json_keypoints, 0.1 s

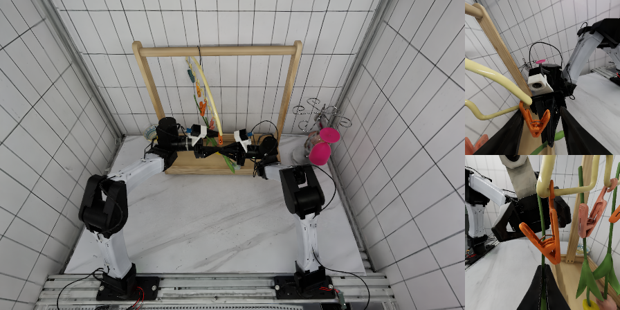R 432 -15 235, -1 100 9, 100 1 4, 3. L 417 -8 301, 7 -100 -1, -94 -6 -34, 53. Camera -134 -53 879, 64 0 -76, -1 -100 0
{"right": {"points": [433.6, -134.6, 223.5, 420.4, -15.3, 234.4, 443.7, -15.0, 235.3]}, "left": {"points": [408.5, 111.4, 302.6, 382.6, -10.5, 288.5, 451.3, -6.0, 313.4]}}

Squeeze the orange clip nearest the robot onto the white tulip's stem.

{"right": {"points": [432.1, -134.4, 226.2, 420.8, -15.1, 237.4, 440.7, -14.9, 238.2]}, "left": {"points": [408.5, 111.4, 302.4, 382.4, -10.5, 288.3, 451.6, -6.0, 313.4]}}
